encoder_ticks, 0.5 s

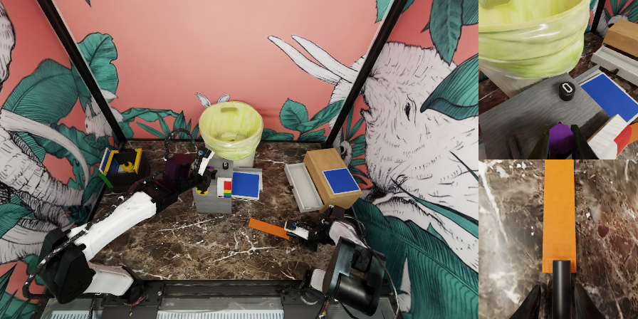R joints -25 75 27 -40 -35 -99, 198 -291 29, 28 50 -82, 94 -31 13, 35. L joints -34 81 62 -9 2 2, 361 46 249, 69 -54 -47, -62 -79 0, 21. Camera -122 -35 904, 63 -3 -77, -1 -100 3
1766,2901,2360,1593,1651,927,35,1657,2968,2758,1941,2070,2068,21

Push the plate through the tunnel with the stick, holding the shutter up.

1782,2916,2350,1641,1653,958,34,1657,2968,2758,1941,2070,2069,0
